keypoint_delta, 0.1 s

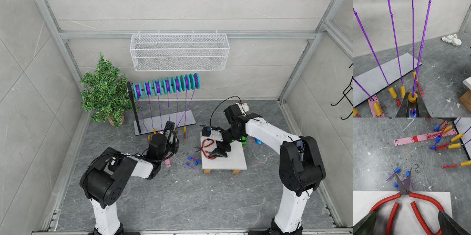R 150 792 478, -62 79 0, 0 0 100, 84. L -6 776 544, 42 27 87, 90 0 -43, 11. Camera 895, 0 77 64, 100 0 0

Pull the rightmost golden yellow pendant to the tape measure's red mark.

R500500500500500496500499505 L475501470483496510490497503
